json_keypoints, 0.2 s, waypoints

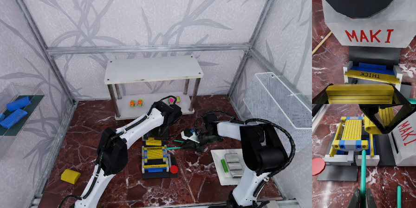R 293 -138 84, -1 84 -55, 100 0 -1, 7. L 331 10 118, 18 22 -96, 1 -97 -22, 76. Camera -116 22 828, 70 -4 -72, -6 -100 0
{"right": {"points": [293.9, -238.4, 149.0, 279.6, -137.9, 83.7, 306.5, -137.8, 83.4]}, "left": {"points": [309.3, -16.8, 232.7, 332.0, -36.8, 107.1, 330.7, 56.6, 128.6]}}

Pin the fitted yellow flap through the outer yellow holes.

{"right": {"points": [293.3, -238.4, 149.0, 283.1, -137.8, 83.6, 303.1, -137.9, 83.5]}, "left": {"points": [306.8, -20.9, 217.0, 327.7, -35.6, 92.2, 326.6, 47.9, 111.6]}}
